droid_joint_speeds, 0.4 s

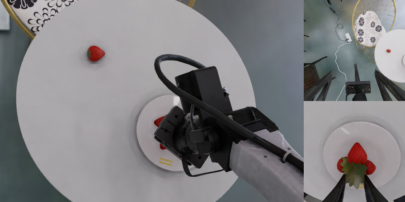R joints 34 80 39 -38 2 51, 204 -174 30, 17 9 -98, -28 -95 -13, 36. L joints 11 76 99 -85 7 12, 269 345 320, 49 -2 -87, -3 -100 0, 92. Camera -14 -7 700, 38 -15 -91, 27 -93 26

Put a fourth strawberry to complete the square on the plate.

[-0.01, -0.19, 0.00, -0.04, 0.00, 0.00, 0.60, 0.00, 0.00, 0.00, 0.00, 0.00, 0.00, 0.00]
